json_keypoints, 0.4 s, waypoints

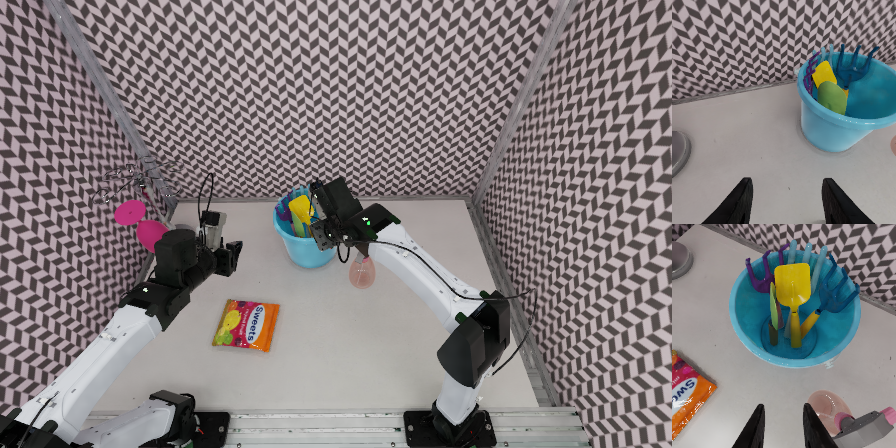R 385 -23 273, 59 33 -74, 50 -87 2, 28. L 357 212 258, 86 -23 -45, -26 -97 0, 50. Camera -107 -58 881, 64 1 -77, 0 -100 -1
{"right": {"points": [314.7, -61.9, 361.7, 373.5, -2.0, 272.7, 397.4, -43.3, 273.5]}, "left": {"points": [253.5, 239.0, 312.7, 347.9, 177.9, 258.1, 365.8, 245.4, 258.2]}}

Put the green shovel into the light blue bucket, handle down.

{"right": {"points": [269.7, -114.1, 380.3, 326.7, -54.1, 290.1, 350.9, -95.9, 290.5]}, "left": {"points": [253.5, 239.0, 312.7, 348.0, 177.9, 258.0, 365.9, 245.8, 258.2]}}
